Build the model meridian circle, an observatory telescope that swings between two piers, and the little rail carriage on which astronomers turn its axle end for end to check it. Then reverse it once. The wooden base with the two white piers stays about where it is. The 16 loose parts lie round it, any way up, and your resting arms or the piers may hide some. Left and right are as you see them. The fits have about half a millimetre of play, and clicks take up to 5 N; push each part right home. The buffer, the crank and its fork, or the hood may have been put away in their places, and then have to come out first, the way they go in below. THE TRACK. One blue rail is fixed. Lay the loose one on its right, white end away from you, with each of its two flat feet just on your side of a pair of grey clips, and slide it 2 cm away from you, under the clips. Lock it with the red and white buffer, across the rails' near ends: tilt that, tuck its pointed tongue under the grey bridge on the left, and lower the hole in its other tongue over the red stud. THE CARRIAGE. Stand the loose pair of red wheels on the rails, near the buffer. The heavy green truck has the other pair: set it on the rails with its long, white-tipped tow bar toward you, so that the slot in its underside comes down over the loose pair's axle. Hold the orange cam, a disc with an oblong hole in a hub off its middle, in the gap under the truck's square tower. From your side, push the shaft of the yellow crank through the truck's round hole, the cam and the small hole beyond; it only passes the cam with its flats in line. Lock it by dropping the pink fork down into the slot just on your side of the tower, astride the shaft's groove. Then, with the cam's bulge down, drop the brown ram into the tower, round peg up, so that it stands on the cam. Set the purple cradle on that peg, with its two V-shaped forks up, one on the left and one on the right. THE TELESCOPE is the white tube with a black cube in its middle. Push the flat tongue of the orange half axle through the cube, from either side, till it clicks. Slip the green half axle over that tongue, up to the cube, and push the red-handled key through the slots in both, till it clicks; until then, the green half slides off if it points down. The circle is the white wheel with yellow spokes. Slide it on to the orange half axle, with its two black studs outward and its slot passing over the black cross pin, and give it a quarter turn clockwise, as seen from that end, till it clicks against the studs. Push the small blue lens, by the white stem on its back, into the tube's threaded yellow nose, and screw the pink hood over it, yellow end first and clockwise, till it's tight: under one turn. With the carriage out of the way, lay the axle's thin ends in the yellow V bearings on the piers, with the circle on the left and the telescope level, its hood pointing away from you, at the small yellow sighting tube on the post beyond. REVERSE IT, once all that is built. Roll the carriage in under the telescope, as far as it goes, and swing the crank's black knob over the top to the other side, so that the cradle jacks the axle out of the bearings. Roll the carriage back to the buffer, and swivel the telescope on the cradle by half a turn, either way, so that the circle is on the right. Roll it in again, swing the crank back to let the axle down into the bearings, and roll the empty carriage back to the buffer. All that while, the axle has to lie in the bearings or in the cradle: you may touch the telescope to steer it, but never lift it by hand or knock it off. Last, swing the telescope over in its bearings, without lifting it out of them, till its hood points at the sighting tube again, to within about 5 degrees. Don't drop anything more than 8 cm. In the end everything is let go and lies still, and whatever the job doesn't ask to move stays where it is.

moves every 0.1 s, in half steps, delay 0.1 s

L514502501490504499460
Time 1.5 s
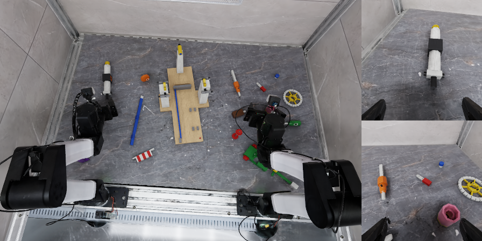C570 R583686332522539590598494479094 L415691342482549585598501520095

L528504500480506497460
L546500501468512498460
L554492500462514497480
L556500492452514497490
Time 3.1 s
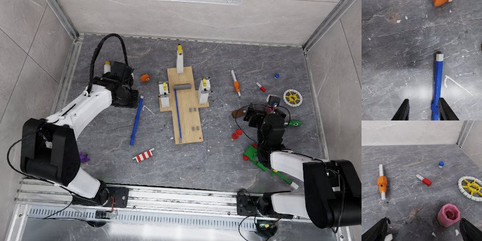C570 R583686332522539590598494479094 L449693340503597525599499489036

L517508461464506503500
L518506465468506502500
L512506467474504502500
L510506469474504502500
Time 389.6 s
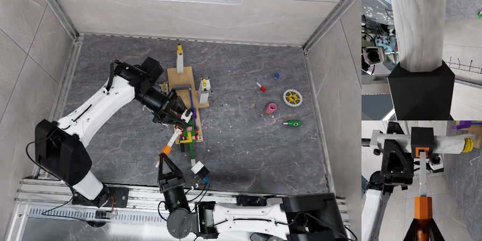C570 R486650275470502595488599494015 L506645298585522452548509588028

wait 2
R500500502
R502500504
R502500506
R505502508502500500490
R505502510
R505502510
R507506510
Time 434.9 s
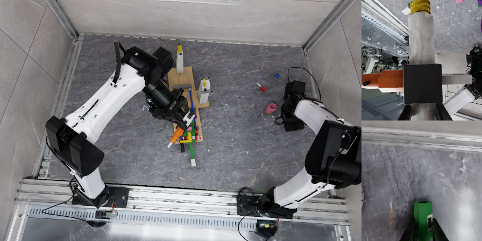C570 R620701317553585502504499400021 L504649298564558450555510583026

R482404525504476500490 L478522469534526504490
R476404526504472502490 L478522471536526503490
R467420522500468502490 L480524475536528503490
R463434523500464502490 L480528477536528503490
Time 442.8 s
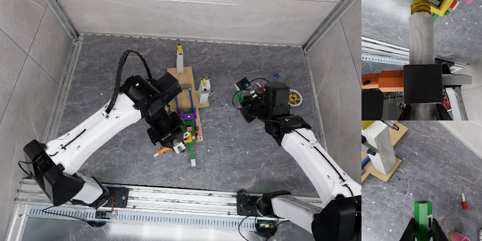C570 R556671332476570567579474555021 L498658285544580460583481553026

R463502483513462489490
R463500485515462491490
R463500485515462491490
R463502481515462491490
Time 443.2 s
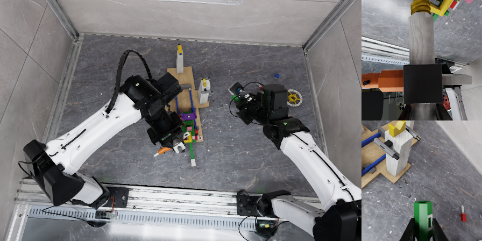C570 R551669331469567568568466565021 L498658285544580460583481553026

R461502481515462491490
R462502479517464491490
R462502479517464491490
R462500479517464491490
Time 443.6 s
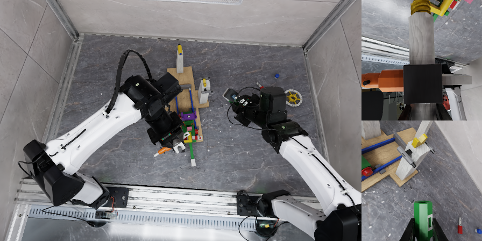C570 R547668329462563567556457571021 L498658285544580460583481553026

R465498480519464491490
R464498478519464491490
R464502476519464489490
R464500476519464489490
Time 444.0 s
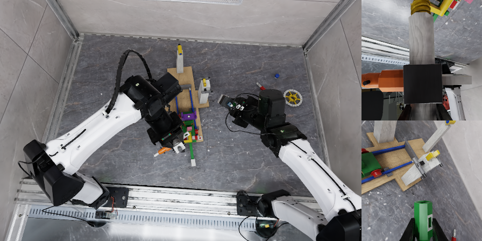C570 R542666326455559567543448574021 L498658285544580460583481553026

R464500476519464491490
R466502474519464491490
R466502474519466491490
R466502472521466490490
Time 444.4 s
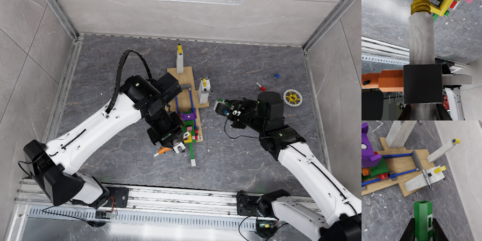C570 R538664324448555565529439574021 L498658285544580460583481553026

R466500472521466490490
R468500472521466490490
R468500472521466490490
R470502470523466490490
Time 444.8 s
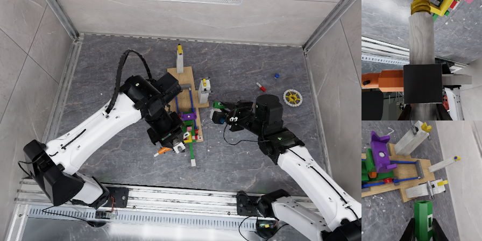C570 R533662321442551563516431571021 L498658285544580460583481553026

R470502470523466490490
R470502470524466492490
R470500470524466492490
R470502468524468492490
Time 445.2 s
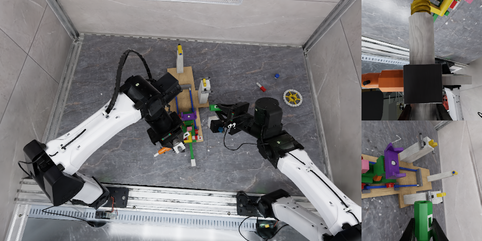C570 R530661318436547560503423564021 L498658285544580460583481553026

R470500466524468492490
R470500466526468492490
R472502466526468492490
R474504466526468492490
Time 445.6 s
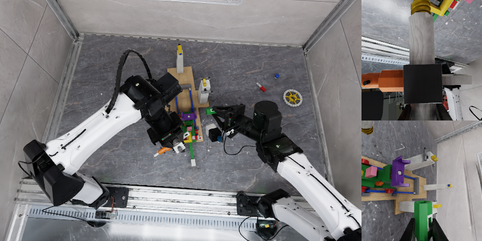C570 R526659314430543557493416554021 L498658285544580460583481553026

R476504466526468492490
R476502466526470492490
R473502464528470492490
R473502464528470492490
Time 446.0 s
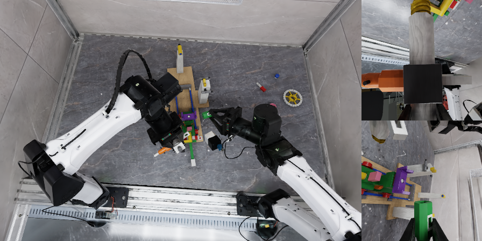C570 R522657310425539553483411542021 L498658285544580460583481553026

R475504464528470492490
R477504463528470492490
R479506463524474494490
R480508465522476494490
